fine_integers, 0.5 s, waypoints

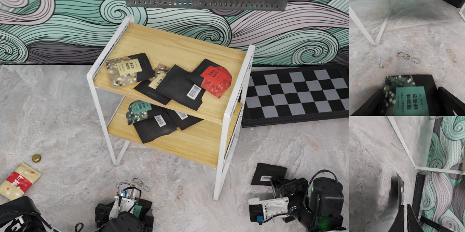R 314 -254 51, 81 33 -48, 45 18 88, 3. L 255 102 18, 81 -21 -55, -25 -97 0, 86. Camera -126 0 924, 59 0 -81, 0 -100 0
31377,-25420,5140,12922,19058,11290,286,25475,10151,1767,26480,-3360,14171,8591

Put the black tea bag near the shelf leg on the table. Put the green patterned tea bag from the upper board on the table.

31553,-25326,5456,12727,19062,11406,0,25440,10122,1696,26509,-3415,14155,7296
